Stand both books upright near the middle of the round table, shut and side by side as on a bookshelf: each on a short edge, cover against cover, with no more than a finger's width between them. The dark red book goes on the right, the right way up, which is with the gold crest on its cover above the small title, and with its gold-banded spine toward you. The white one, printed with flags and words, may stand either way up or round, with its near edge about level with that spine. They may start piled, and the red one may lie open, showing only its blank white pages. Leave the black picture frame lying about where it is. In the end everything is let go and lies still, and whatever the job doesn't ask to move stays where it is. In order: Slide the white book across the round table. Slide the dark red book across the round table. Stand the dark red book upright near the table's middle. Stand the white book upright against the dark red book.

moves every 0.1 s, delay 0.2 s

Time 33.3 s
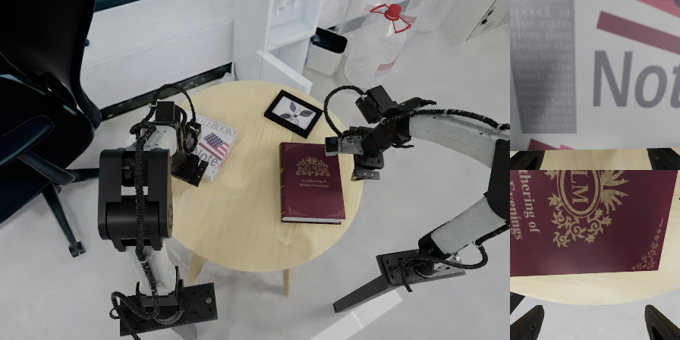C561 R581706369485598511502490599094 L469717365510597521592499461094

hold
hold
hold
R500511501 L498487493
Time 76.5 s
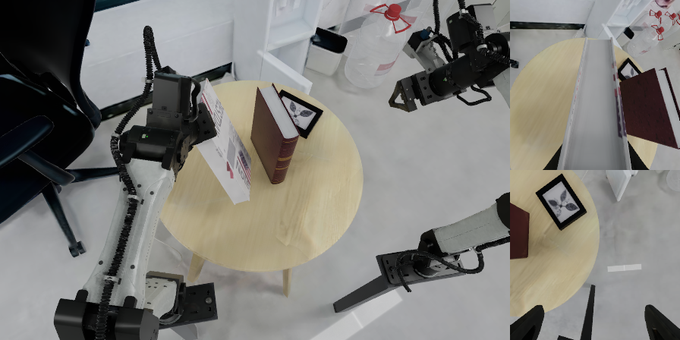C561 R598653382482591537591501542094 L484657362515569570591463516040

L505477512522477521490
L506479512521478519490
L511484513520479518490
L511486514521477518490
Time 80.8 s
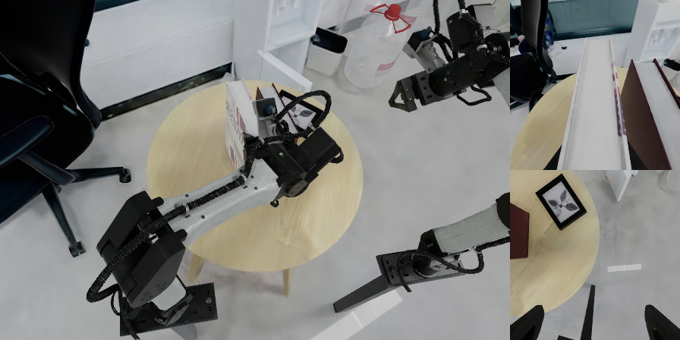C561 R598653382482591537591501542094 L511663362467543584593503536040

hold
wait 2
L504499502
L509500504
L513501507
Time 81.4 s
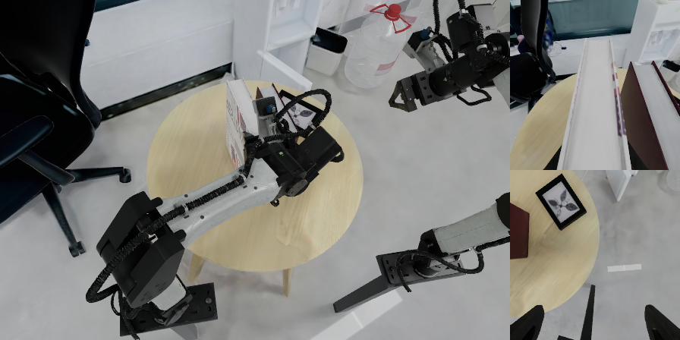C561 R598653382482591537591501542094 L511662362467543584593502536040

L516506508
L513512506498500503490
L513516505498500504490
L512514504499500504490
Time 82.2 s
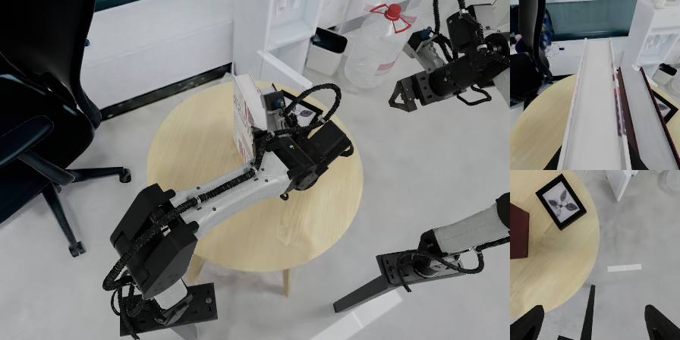C561 R598653382482591537591501542094 L516661365467542584593499537040

L509515503499499504490
L508512502499500503490
L506510501499500503490
L505510501499500503490
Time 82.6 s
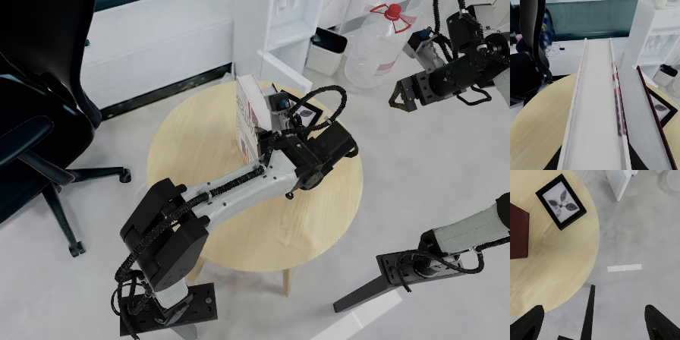C561 R598653382482591537591501542094 L518663366466542584592500538040

L505510501499500503490
L505510501499500504490
L505509500499501503490
L503505500
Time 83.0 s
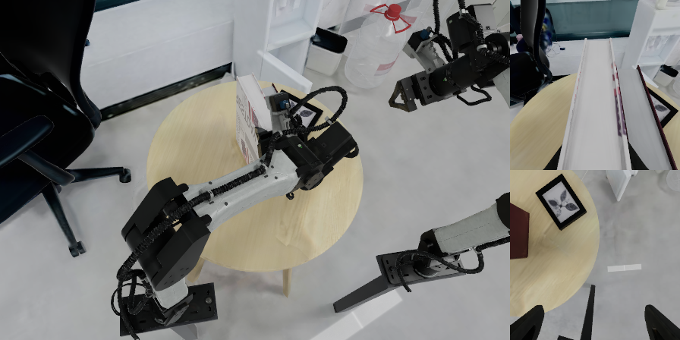C561 R598653382482591537591501542094 L518663366465542584592500538040

hold
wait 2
L500501500500500501522
L500501500500500500522
L500502500500500500519
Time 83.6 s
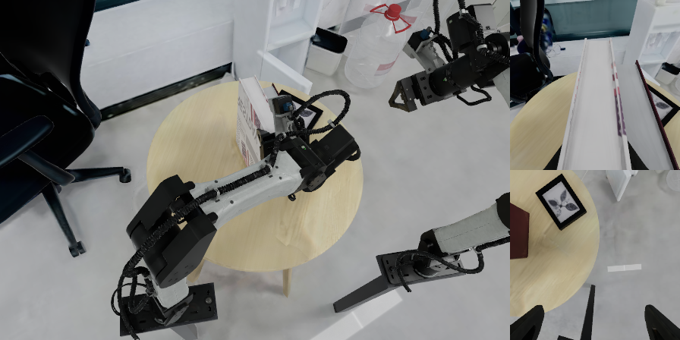C561 R598653382482591537591501542094 L519665366465541584593502538040

L502505499
L502506499497501500500
L502506499497501500500
L507500486497501500500
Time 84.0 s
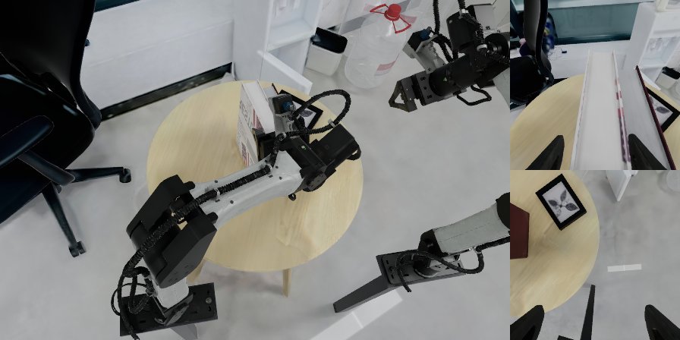C561 R598653382482591537591501542094 L519663366463539585592501539060

L513494474497501500500
L512493474
L507491470498499502500
L502490467498497504500
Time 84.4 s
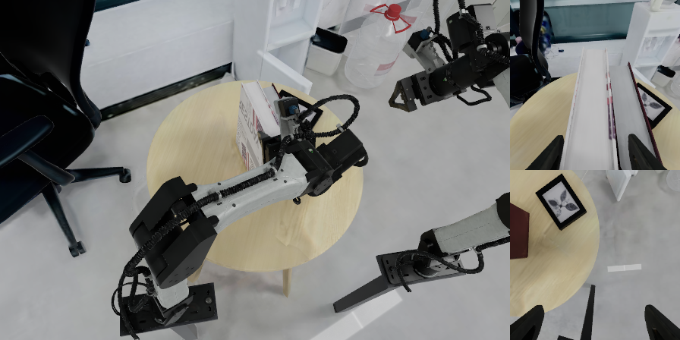C561 R598653382482591537591501542094 L523662362467540586593499536060

L500491472498497504500
L500493469498497504500
L495496470498496505500
L497497470499496506500
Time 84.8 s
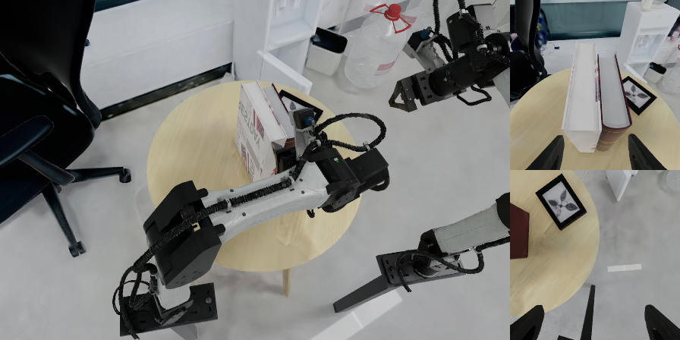C561 R598653382482591537591501542094 L529658353469541586594497535060

L494498479499497506500
L491499483499496506500
L490498485499497506500
L494499484499498506500
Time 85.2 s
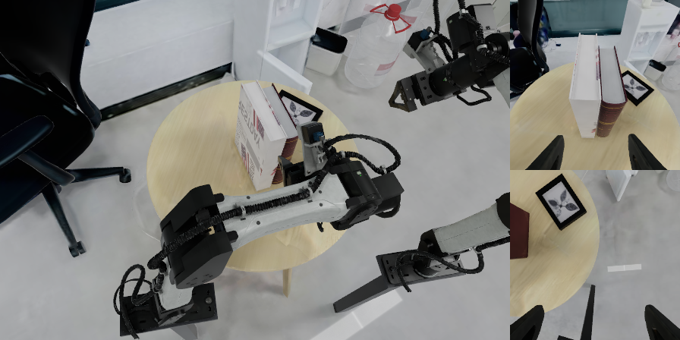C561 R598653382482591537591501542094 L531657345468542585593497536060

L495500485499498506500
L494500487499498506500
L493500489499498506500
L493500489499498506500
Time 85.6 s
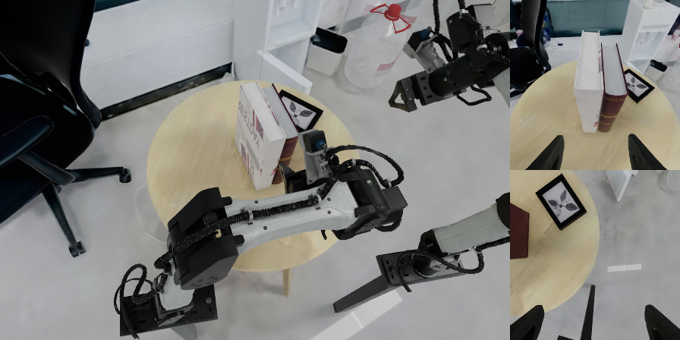C561 R598653382482591537591501542094 L532657341468542585593497537060

L493501490498500505500
L492501492498500506500
L490501495498499507500
L489501496498499507500
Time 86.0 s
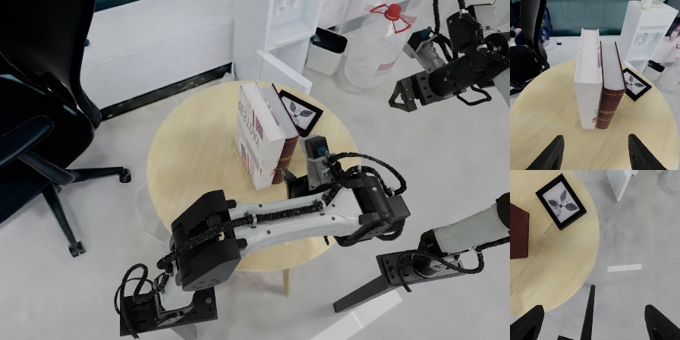C561 R598653382482591537591501542094 L533658339469542585593495536060

L489501497498499507500
L489501497498499508500
L489501497497499508500
L489501497497499508500
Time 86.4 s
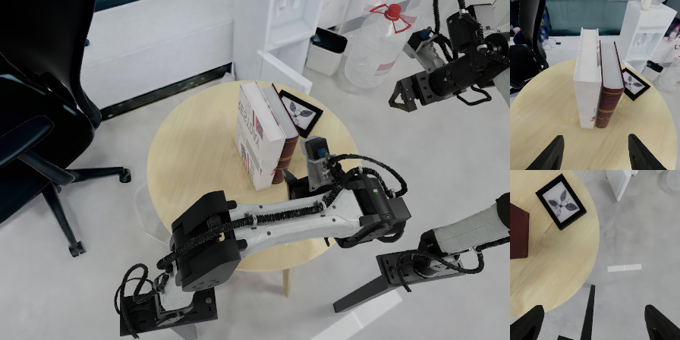C561 R598653382482591537591501542094 L533658338469542586593494536060

L489501497497499508500
L489501497497500509500
L489501497497500509500
L489501497497500509500
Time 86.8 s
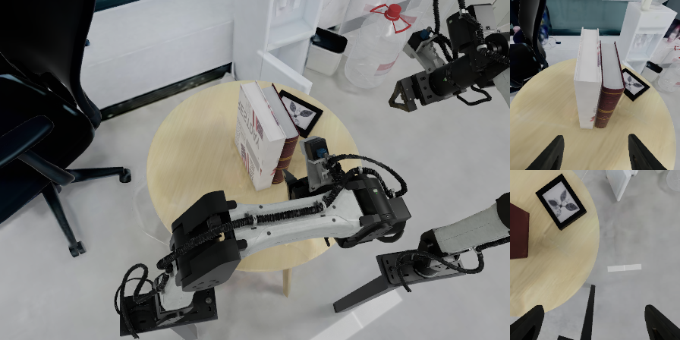C561 R598653382482591537591501542094 L533658338469542586593493537060

L489500497497500509500
L490499497497500508500
L490499497497500508500
L490499497497500508500
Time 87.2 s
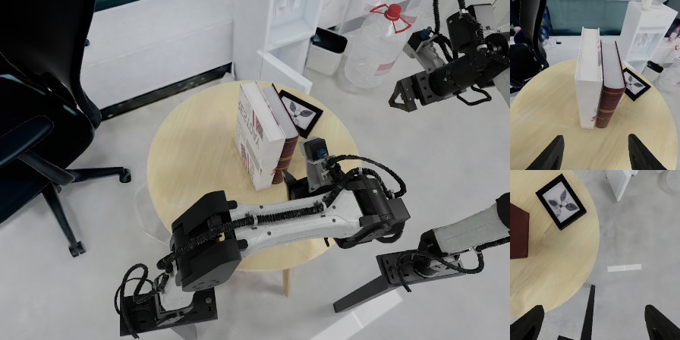C561 R598653382482591537591501542094 L533658338469542586593494537060

L490499497497500508500
L490499497497500508500
L490498497498500508500
L490498497498500508500
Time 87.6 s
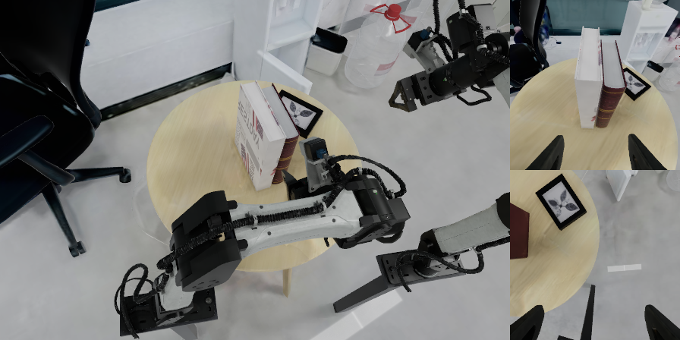C561 R598653382482591537591501542094 L533658338469542585593494537060

L490498497498500508500
L490498497498500508500
L490498497498500508500
L490497497498500508500
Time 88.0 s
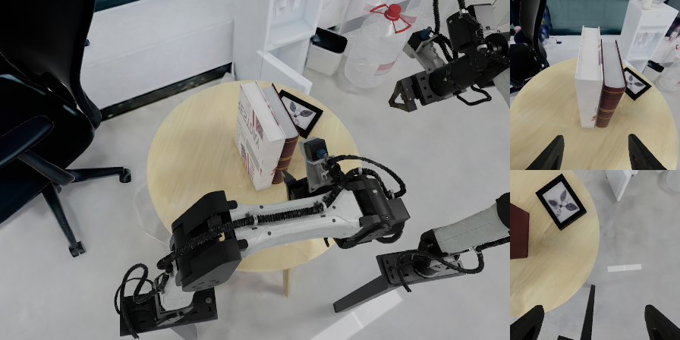C561 R598653382482591537591501542094 L533658338469542585593494537060

L490497497498500508500
L490497497498500508500
L490497497498500508500
L490497497498500508500
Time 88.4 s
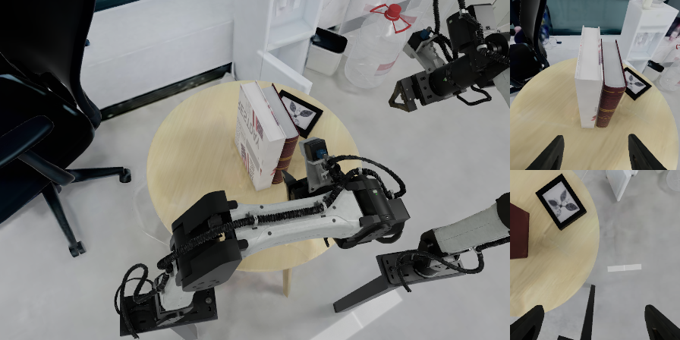C561 R598653382482591537591501542094 L533658338469542585593494537060

L490497497498500508500
L490497497498500508500
L490497497498500508500
L490497497498500508500
L490497497498500508500
L490497497498500508500
L490497497498500508500
L490497497498500508500
L490497497498500508500
done
